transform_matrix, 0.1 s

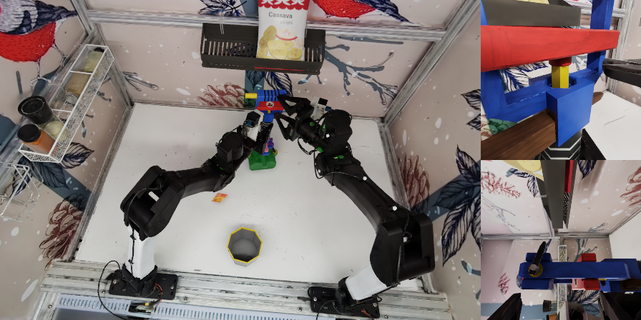R 459 -65 347, 68 73 0, 0 1 -100, 67. L 481 -34 243, 83 -55 1, -55 -83 1, 31. Camera -92 14 935, 53 3 -85, 8 -100 1
right matrix: 0.732 -0.001 0.681 0.459 -0.681 0.006 0.732 -0.065 -0.005 -1.000 0.004 0.347; gripper: 0.067
left matrix: -0.005 -0.555 0.832 0.481 0.009 -0.832 -0.555 -0.034 1.000 0.005 0.009 0.243; gripper: 0.031

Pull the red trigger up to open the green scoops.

right matrix: 0.722 -0.006 0.691 0.465 -0.691 -0.001 0.722 -0.059 -0.004 -1.000 -0.005 0.345; gripper: 0.068
left matrix: -0.006 -0.555 0.832 0.481 0.011 -0.832 -0.555 -0.034 1.000 0.006 0.011 0.243; gripper: 0.000
